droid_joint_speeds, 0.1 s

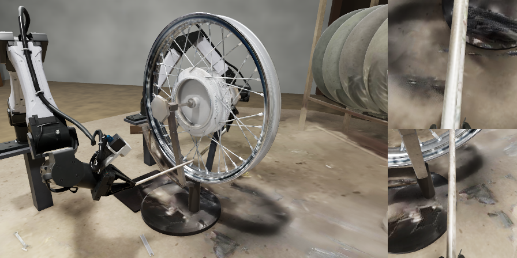R joints -7 132 74 -11 -62 -63, 448 -151 246, 27 86 -43, 94 -32 -5, 7. L joints 39 123 76 -46 39 115, 351 398 241, 36 -51 -78, -92 -32 -22, 16. Camera 947 -460 593, -64 70 -33, 73 68 3

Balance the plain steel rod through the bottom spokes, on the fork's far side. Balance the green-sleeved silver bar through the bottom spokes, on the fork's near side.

[0.01, 0.08, 0.24, -0.39, -0.09, -0.30, 1.00, -0.04, 0.03, 0.03, 0.01, 0.02, 0.01, 1.00]
